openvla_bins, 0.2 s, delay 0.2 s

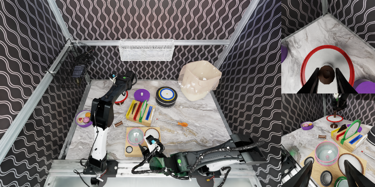R 25 267 687, -55 -36 75, 81 -45 38, 66. L -180 -31 954, -53 9 84, 65 -59 47, 34. Camera 870, -1 -63 -77

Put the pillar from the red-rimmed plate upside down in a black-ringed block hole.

137 114 132 118 103 123 207 128 123 121 127 128 128 0
